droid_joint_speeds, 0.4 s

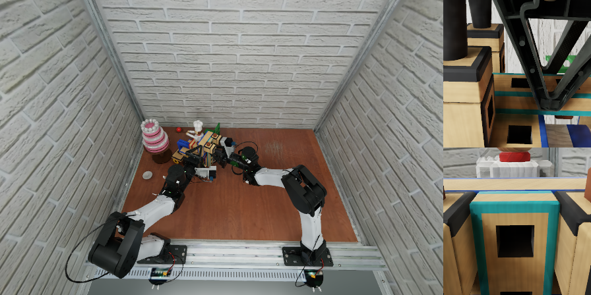R joints 38 118 68 54 -27 4, 408 107 202, 42 90 4, 91 -42 -6, 31. L joints -20 73 26 46 3 91, 369 158 225, 92 -40 -1, 0 2 -100, 86. Camera -115 67 889, 62 0 -79, 1 -100 1

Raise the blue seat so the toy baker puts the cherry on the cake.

[0.00, -0.01, 0.00, -0.02, 0.01, 0.00, 1.00, -0.02, -0.01, 0.01, -0.02, -0.04, 0.00, 0.06]
